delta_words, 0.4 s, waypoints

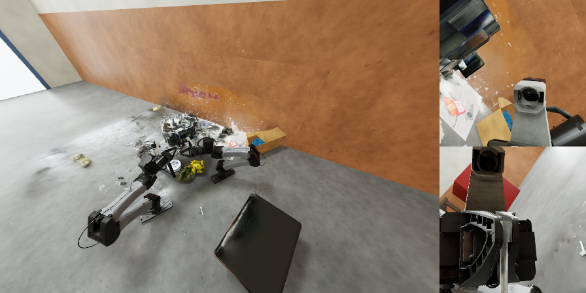R -246 614 572, -96 -8 -26, -22 78 58, 40. L -283 583 585, 54 -13 83, 41 -82 -40, 7. Camera 903, 0 69 72, 100 0 0

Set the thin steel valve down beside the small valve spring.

R right 4 up 1 away 1 tipleft 1 open 1 L left 29 down 1 near 17 tipaway 2 ccw 5 tipright 1 close 7
